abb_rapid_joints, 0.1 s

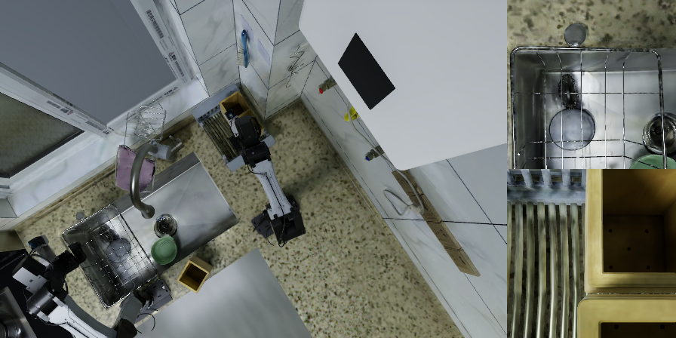R joints -10 75 63 -42 -6 -10, 344 -354 180, 58 0 -81, 2 -100 1, 7. L joints 12 77 97 -83 7 11, 280 349 300, 47 -2 -88, -2 -100 2, 95. Camera 64 -240 1510, 9 -6 -99, -54 -84 0
T_ROB_R: MoveAbsJ [-10.3,75.4,62.6,-42.1,-6.0,-9.8], vmax, fine, tool0;
T_ROB_R: g_MoveTo 7.4;
T_ROB_L: MoveAbsJ [12.4,77.1,96.9,-82.8,7.1,11.1], vmax, fine, tool0;
T_ROB_L: g_MoveTo 94.6;

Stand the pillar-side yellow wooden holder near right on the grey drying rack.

T_ROB_R: MoveAbsJ [-11.2,76.6,58.9,-39.2,-7.3,-10.5], vmax, fine, tool0;
T_ROB_R: g_MoveTo 0.0;
